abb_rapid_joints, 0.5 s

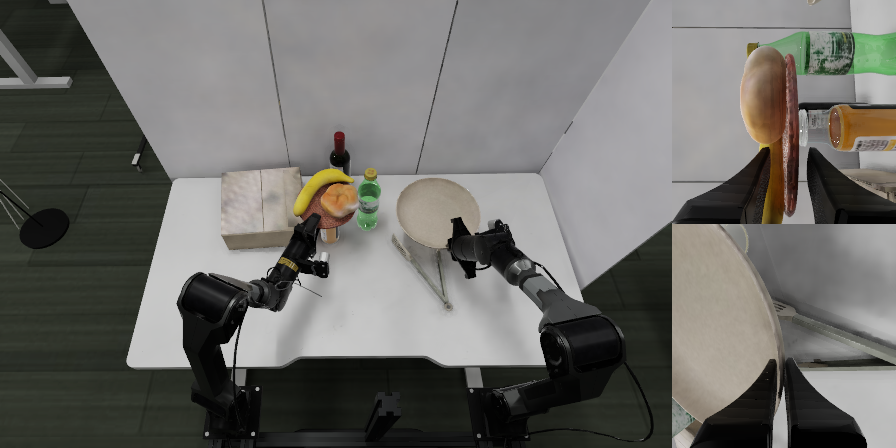R joints 14 91 -53 3 29 83, 361 -221 139, 48 14 -87, -84 -23 -50, 5. L joints -24 104 -32 0 -68 91, 402 122 191, 91 -41 -4, -3 2 -100, 27. Camera -133 43 1054, 52 3 -85, 2 -100 -2
T_ROB_R: MoveAbsJ [14.5,91.0,-53.1,3.2,28.9,83.3], vmax, fine, tool0;
T_ROB_R: g_MoveTo 5.1;
T_ROB_L: MoveAbsJ [-24.3,104.4,-31.5,-0.1,-68.0,90.8], vmax, fine, tool0;
T_ROB_L: g_MoveTo 27.2;

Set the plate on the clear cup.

T_ROB_R: MoveAbsJ [8.7,97.9,-63.9,0.5,32.2,87.5], vmax, fine, tool0;
T_ROB_R: g_MoveTo 0.0;
T_ROB_L: g_MoveTo 28.1;
